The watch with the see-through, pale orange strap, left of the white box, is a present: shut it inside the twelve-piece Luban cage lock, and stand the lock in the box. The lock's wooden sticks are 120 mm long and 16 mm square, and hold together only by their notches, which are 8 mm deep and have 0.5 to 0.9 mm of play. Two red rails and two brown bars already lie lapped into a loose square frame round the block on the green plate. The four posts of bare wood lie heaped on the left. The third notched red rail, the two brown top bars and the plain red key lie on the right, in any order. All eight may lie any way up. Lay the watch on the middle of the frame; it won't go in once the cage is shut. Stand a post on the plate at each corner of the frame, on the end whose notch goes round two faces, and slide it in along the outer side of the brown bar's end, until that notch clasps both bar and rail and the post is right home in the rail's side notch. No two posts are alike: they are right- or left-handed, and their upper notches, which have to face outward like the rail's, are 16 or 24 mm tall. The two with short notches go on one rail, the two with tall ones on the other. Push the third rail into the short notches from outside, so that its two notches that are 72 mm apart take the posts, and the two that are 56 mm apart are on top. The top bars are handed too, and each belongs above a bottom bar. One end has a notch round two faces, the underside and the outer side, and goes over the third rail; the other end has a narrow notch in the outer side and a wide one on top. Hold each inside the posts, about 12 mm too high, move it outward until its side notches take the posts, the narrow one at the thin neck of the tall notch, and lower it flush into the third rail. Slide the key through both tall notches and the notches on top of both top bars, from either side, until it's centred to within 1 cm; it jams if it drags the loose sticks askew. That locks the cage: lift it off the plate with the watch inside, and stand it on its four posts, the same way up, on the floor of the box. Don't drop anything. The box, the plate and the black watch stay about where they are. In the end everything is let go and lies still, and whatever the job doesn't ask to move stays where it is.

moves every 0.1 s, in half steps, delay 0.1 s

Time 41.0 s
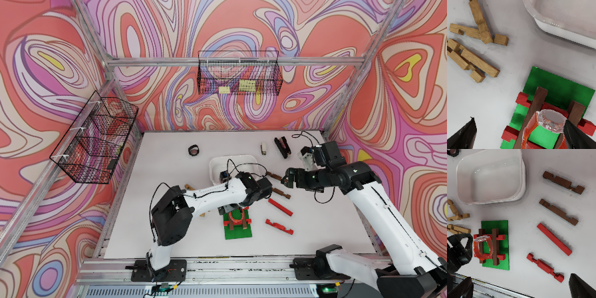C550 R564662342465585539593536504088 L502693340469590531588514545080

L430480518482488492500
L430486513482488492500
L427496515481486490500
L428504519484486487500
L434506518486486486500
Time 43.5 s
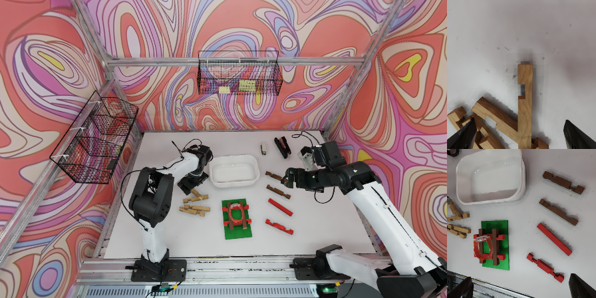C550 R564662342465585539593536504088 L463709364478597506565510575080

L508512499
L508512499
L507512497
L506510498
L504506499
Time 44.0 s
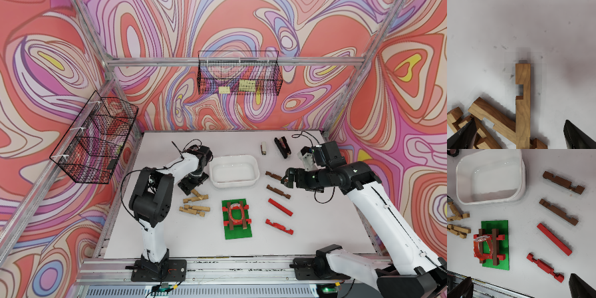C550 R564662342465585539593536504088 L464710364479598506566509575080

hold
hold
hold
hold
hold
L503500501495500504460
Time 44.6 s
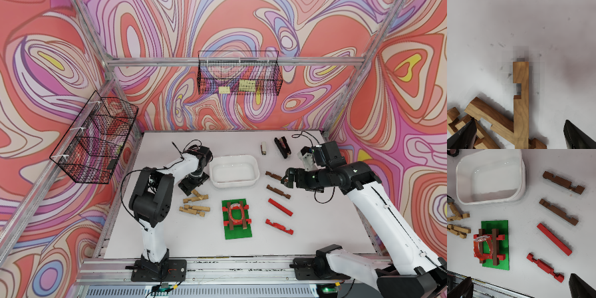C550 R564662342465585539593536504088 L464711364481598506566508575080

L505502502491500505460
L501508504491500505473
L499510503495500504493
L496510500
L494512500
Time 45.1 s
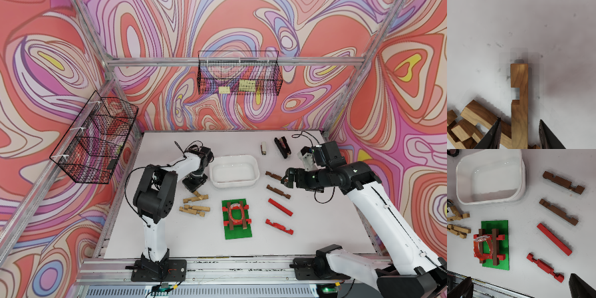C550 R564662342465585539593536504088 L464713364479598502566513574034

L494512502
L494516500
L494516500
L494514500
L494514500
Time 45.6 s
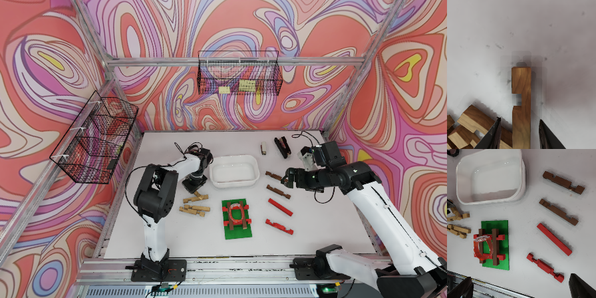C550 R564662342465585539593536504088 L463716364479598501566513574034

L494512502
L496508501
L496504501
hold
hold
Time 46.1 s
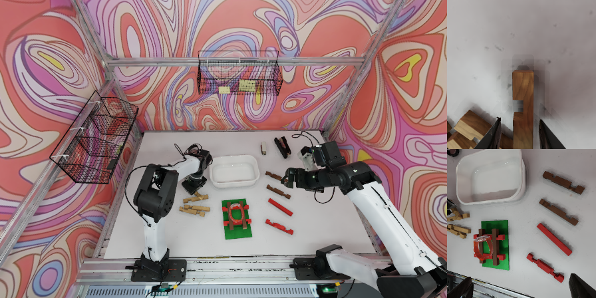C550 R564662342465585539593536504088 L463718364479598502566513574034

L498500501499500503466
L498500501499500503466
L498500501499500503486
L498500501499500503486
L498500501499500503486
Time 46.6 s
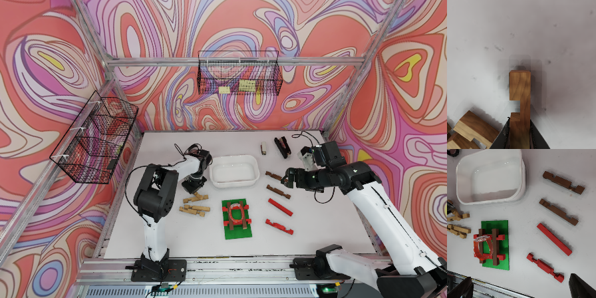C550 R564662342465585539593536504088 L463718364479598502566513574016

hold
hold
hold
hold
hold
R487500511509500496460 L496484491496500501490
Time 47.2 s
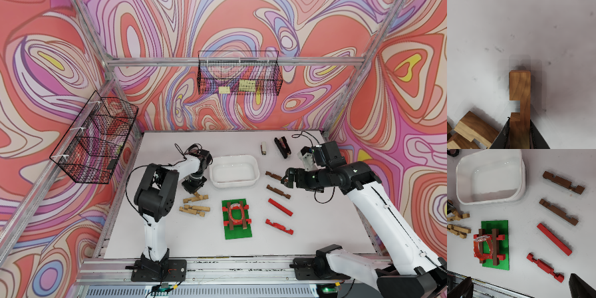C550 R564662342465585539593536504088 L463718364478598501566514574016

R476500522519498493460 L494470483493498503490
R457506523527492488467 L499442479491498504490
R453514522531488486486 L506418481492498501490
R456512519531488486493 L523404487497498497490
R463508520530490489500 L533400492499498492490
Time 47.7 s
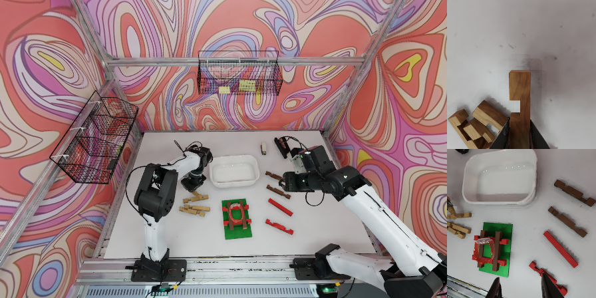C550 R556664343466583544594530517035 L462712363476597496565519573016

R469502520528492489500 L544400492500500489490
R468502516528492489500 L561408492498500484490
R466504513528490489500 L572418488496502478490
R466504511526490490500 L578430486493502475490
R465504509526488490500 L585448481488504473490
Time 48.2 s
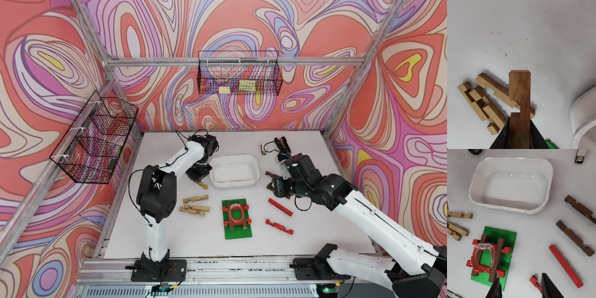C550 R548666343466578552593521529035 L472696366482598499568513572016

R462504506529488491500 L588460480485504471490
R461508504528488489500 L592464478485506471490
R458510501528488489500 L597466474485508467490
R456506502529488491500 L599466473485508465490
R453508501527488492500 L598470472485508465490
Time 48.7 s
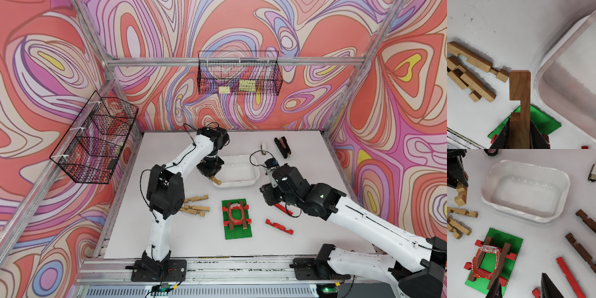C550 R539668341464573558590511542035 L488689366497600495574506567016

R453514501524488491500 L601476468484510463490
R451516501524488489500 L601482462483512461490
R456518502522490490500 L595484462484512463490
R463520503520492490500 L583490460485512467490
R471520507516494492500 L572494464489510470490
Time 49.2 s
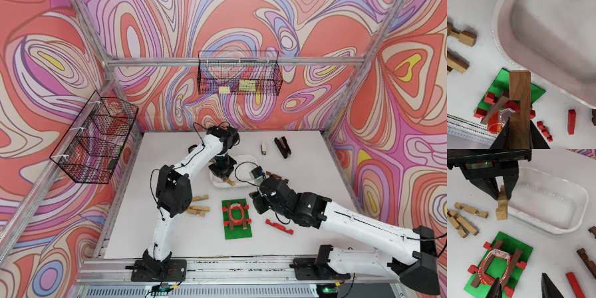C550 R529671338460567562585502553035 L504688362513598487578498562016

R475520507514494492500 L564496465489510472490
R479518508512496493500 L555500471491508476490
R483516506511496494500 L547498476493508477490
R488518509509498495500 L536500478495506481490
R496518512507500495500 L528502479494506485490
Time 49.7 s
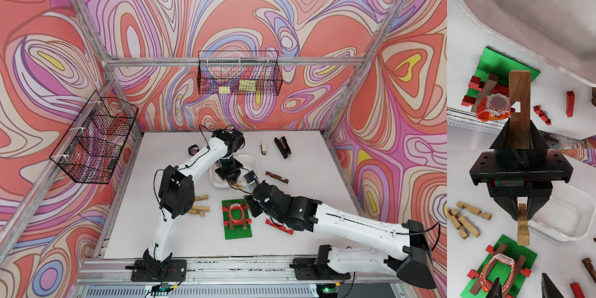C550 R524673337459565564582497556035 L511689358521596481581494559016

R499522513506500493500 L526498478494506485490
R499522513504500494500 L525496480496506484490
R499522515504502492500 L521498477495504487490
R501520515504502492500 L520494480497504486490
R502516512504502494500 L522486485499504485490
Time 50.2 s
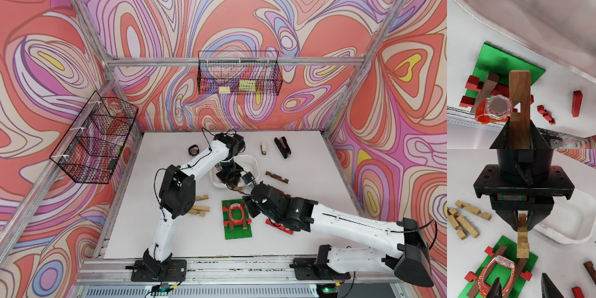C550 R523675338459564564582495557035 L512693355522595476581496558016

R504512511505502496500 L521480488501504487490
R506510511503502497500 L520476490503502486490
R506510511502504495500 L520476490501502487490
R505510509 L518476491501502487490
R505510507 L516474492502502489490
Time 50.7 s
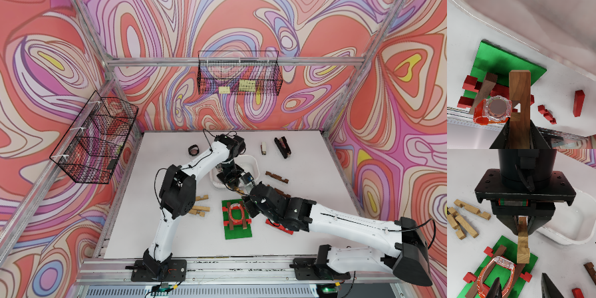C550 R523676338459564565582494558035 L513694354523594475582495557016

R504506505 L511476494503502490490
R503504503 L505482496502502495490
L502492499
hold
L498504501
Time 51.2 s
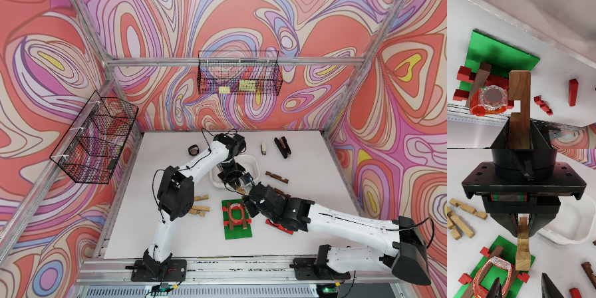C550 R523677339461564566582492557035 L515690353527593476582490556016

L498504501
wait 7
R498504505501500502500
R495506508501502504500 L501504502
R489508511 L500504500
R483506511502502506500 L498506501
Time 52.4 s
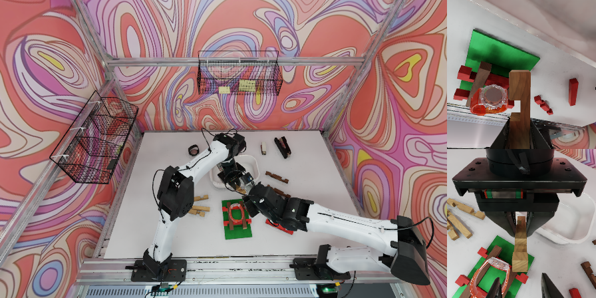C550 R523678340462564566582492556035 L515690353527593476582490556016

R482506515502500506500 L498506501
R485506516 L498506501
R488504513 L500504500
R486504509
R486504509
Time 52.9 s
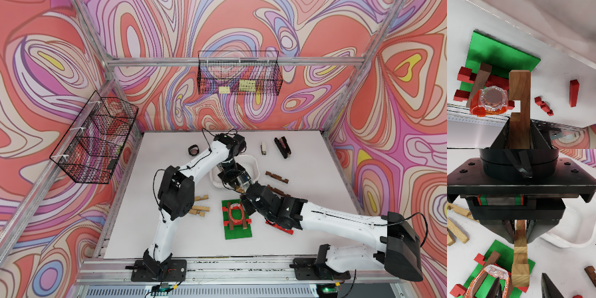C550 R521681343462564567583492555035 L515691353527593476582491556016

R486508509
R489506506
R488506502498496501500
R488506502
R490504502
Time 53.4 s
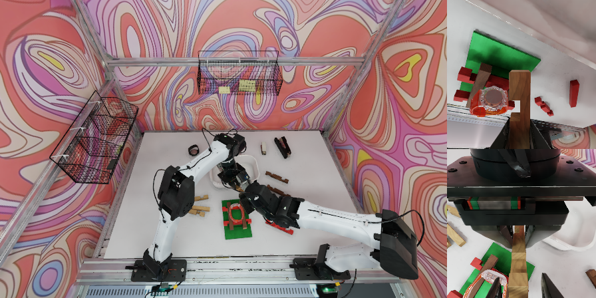C550 R521683345463564567584491554035 L515691353527593476582491556016

R490498502
R489492500
R490494497
R490494497
R490494497
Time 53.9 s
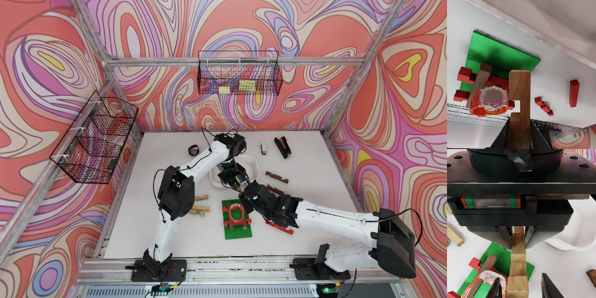C550 R521684345463564567584491554035 L515691353527593476582491556016

R490494497
R493494498
R496494500
R496494500
R496494501
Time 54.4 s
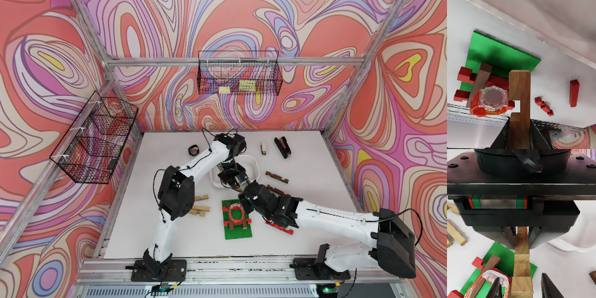C550 R520684345462564566583492556035 L515691353527593476582491556016

R496494501
R496494501
R498494501
R499494503
R499496503
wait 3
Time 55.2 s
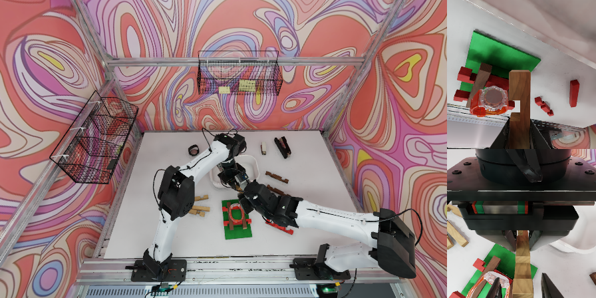C550 R520683345461564566583493556035 L515691353527593476582491556016

hold
R500500500500500500466
R500500500500500500466
R500500500500500500487
R500500500500500500486
R500500500500500500486
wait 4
L500500500501498497519
L500500500501498497519
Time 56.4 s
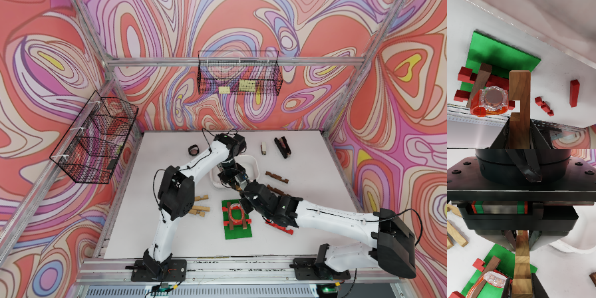C550 R520683345461564566583492556015 L515691353526593476582491556017

L500500500501498497516
hold
hold
L500496500
L491480499498500501500
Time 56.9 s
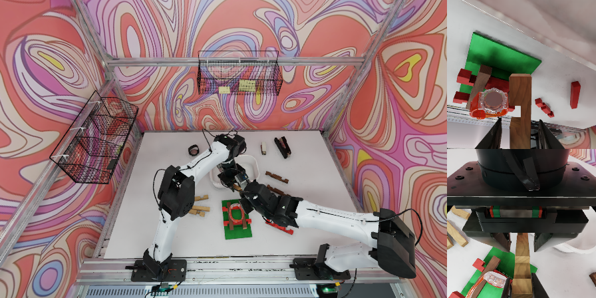C550 R520683345461564566583492556016 L515692353526593476582491556033

L482466498496502501500
R509506496492504496490 L480448510503508497500
R518512491485506493490 L480442520508516493500
R529506491479510491490 L472458521514526491500
R538502494474512488490 L466474517515536490500
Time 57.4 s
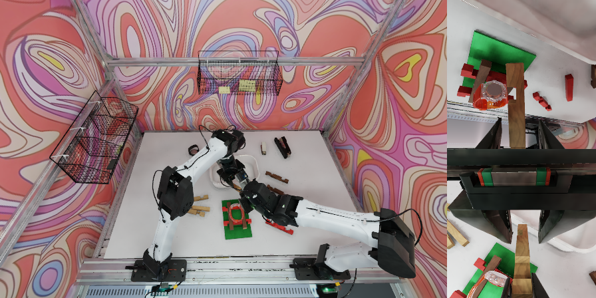C550 R520682345462566565583493555016 L514685355529593478583487554033

R543496495470516488490 L462492508516544492500
R545494494468516489490 L460492507520550490500
R543496490465516487490 L460494507524552489500
R546502487465516486490 L459494511527554486500
R544504486462516484490 L460498513531556486500
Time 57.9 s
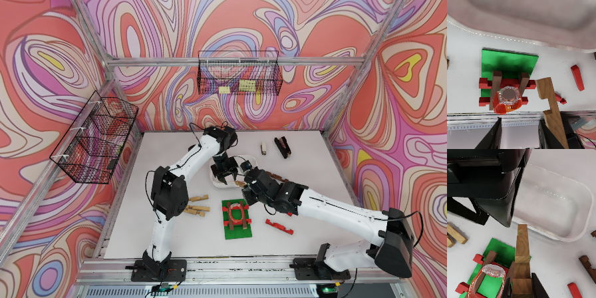C550 R524676347469575559588499548016 L507683357530593480592478531033

R543508484462516484490 L461500517533556485500
R541510485462518484490 L464504518534556487500
R539514483462518484490 L465506520534556487500
R537516484462518484490 L462510519534556489500
R535518485463518486490 L460512517535556491500
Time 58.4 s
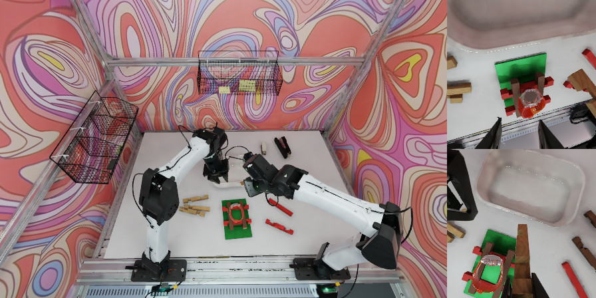C550 R528673348478585547592502539016 L500684357532593484595467499033

R531524486463516486490 L460514517535556491500
R529526485463516486490 L460514519537558490500
R524530485463516488490 L460518519538558492500
R522532483465516487490 L460520517538558494500
R520536484465516487490 L460522517538558494500
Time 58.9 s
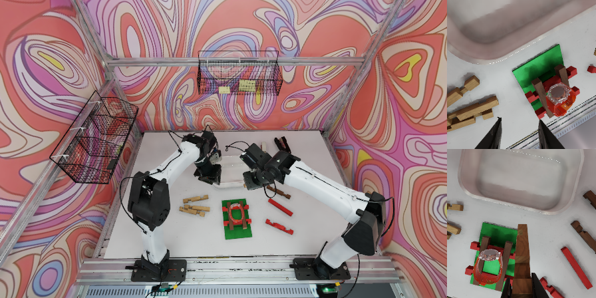C550 R529674350486593534596505529016 L492688357533594489587465466033

R518538485465516487490 L458522520538556494500
R516540485468516489490 L458524520539556496500
R515540484468516489490 L458528520539556496500
R513540482470514488490 L460530517540558498500
R511540485472514489490 L458532518540558498500
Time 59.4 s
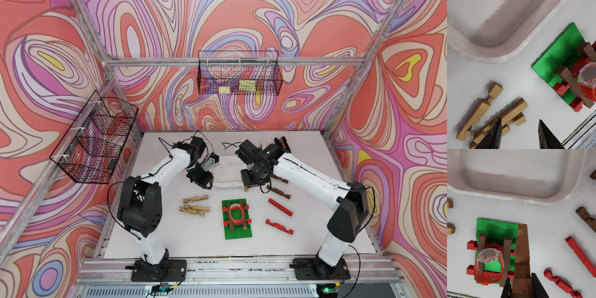C550 R529680351491598520598505520016 L483694356534594494571471436033

R513542482472514489490 L458534518539558500500
R513540482472514489490 L458534518539556500500
R511540483474512488490 L460536517537554501500
R509538484477512489490 L461538515537552501500
R508538482479510491490 L463538516535550502500
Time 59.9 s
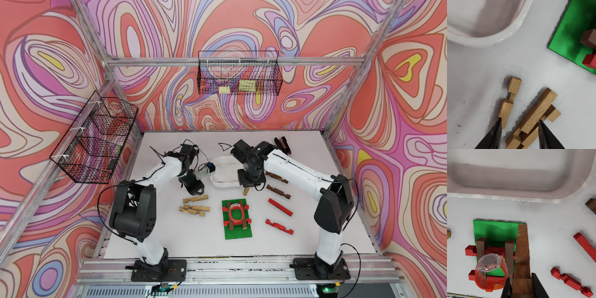C550 R527687352494599510599504513016 L474702355534594500548482414033

R509536484481508490490 L468536516533546503500
R511526483484506491490 L479522519529536502500
R514522480486504492490 L483518517524530502500
R516520475488502492490 L486516514520524503500
R517520472488502492490 L485518512516520503500
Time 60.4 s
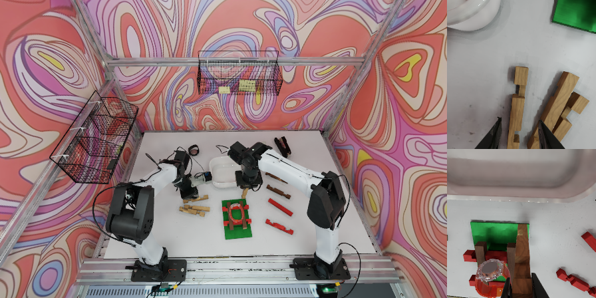C550 R525691352496600505599504510016 L469708355534594504529494405033

R517522472488502490490 L486516509513516501500
R520520473488502490490 L488514509511512502500
R521518475488502490490 L491516505509510501500
R521520475488502490490 L493516505507510502500
R521518475488502490490 L493516505505508502500
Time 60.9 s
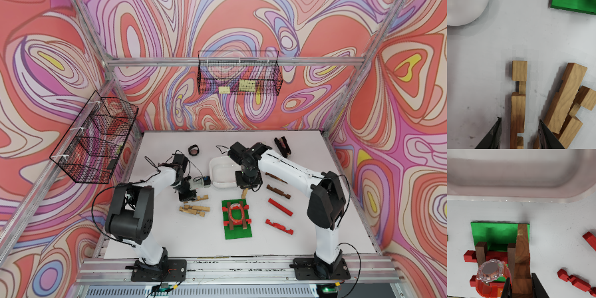C550 R525691352495600505599504509016 L468712354533594506523498403033

R521518475488502490490 L494512507505506502500
R519518478490502491490 L494508507504506500500
R516514481493500492490 L494508507
R510508488494500496490 L496506506
R505500496 L495506504
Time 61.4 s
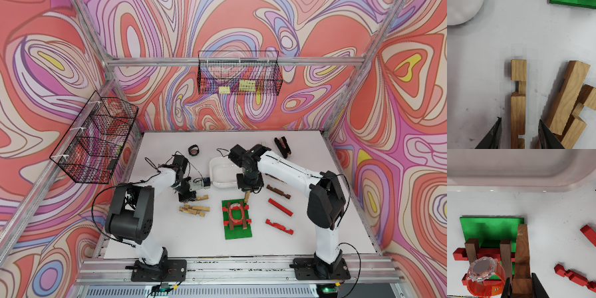C550 R527694350499600500600501508016 L467713354533594507521500402033

L497506503
L497506503
L499504503
L498504501
L500504500
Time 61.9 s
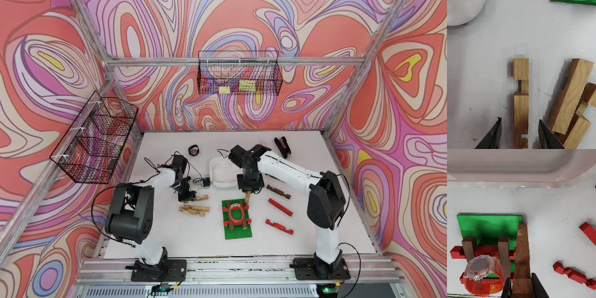C550 R528694349500600499600500508016 L467713355533594508519501402033

L499504498
L501504497
hold
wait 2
R493500494 L508510504
R491502486 L516518509
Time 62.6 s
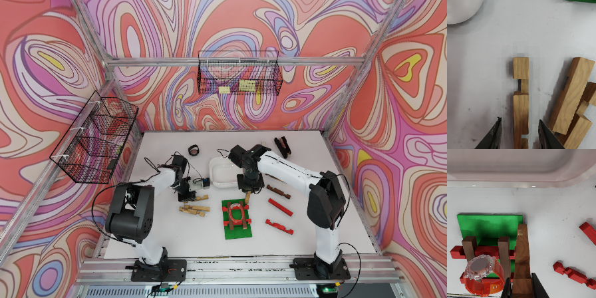C550 R528694349500600499600500508016 L467713355533594507519501402033

R490504480 L518524508
R488508473 L515522507
R490504478 L513512506
R489500483 L510512503
R487500482 L509514501
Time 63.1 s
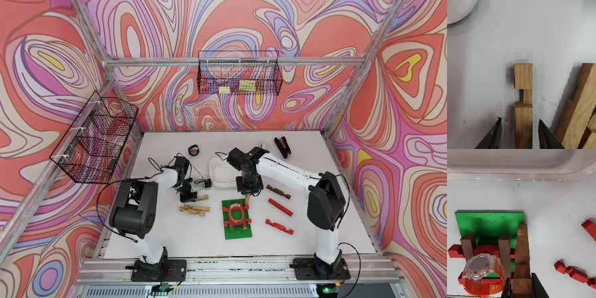C550 R527695347501600500600499509016 L468717356533594507518500402033

R485500482 L510514498
R481500479 L510514498
R478500476 L508510499
R475500473 L506508500
R474500471 L506504500
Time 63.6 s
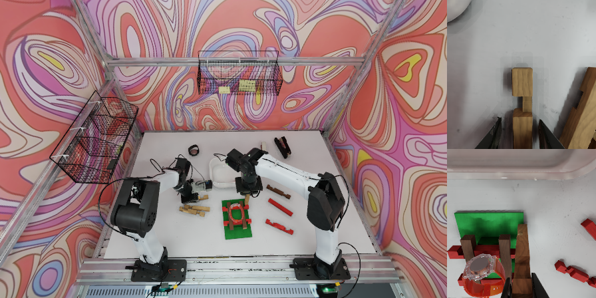C550 R527695347503600501600497508016 L469720356533594507518501402033

R475500473496498506490 L506502500
R478500474496498506490 L506500498
R479500478496500506490 L504500499
R482500481496500506490
R485500482496500506490
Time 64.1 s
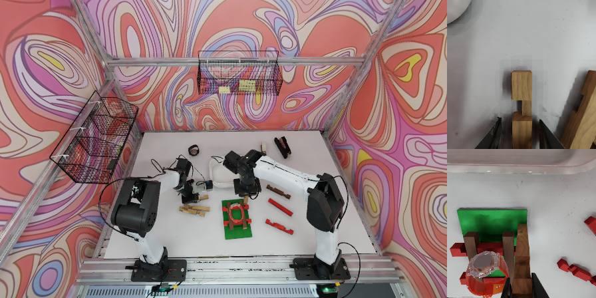C550 R525695345504600502600496509016 L470720356534594507519501402033

R485500484496500506490
R488500485496500506490
R489500487496500506490
R491500488496500506490
R493500492
